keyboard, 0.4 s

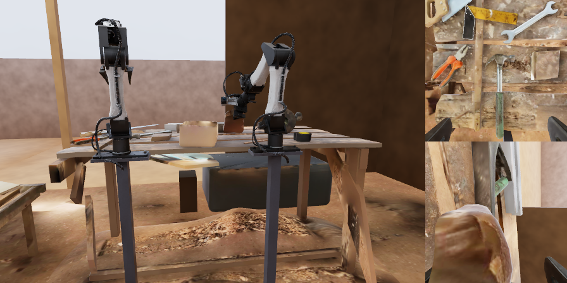R 123 95 1439, -36 52 77, 1 -82 57, 94. L -441 -59 1230, -7 89 45, 99 0 14, 94. Camera 237, 0 19 98, 100 1 0

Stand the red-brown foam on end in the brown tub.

R> a1 s1
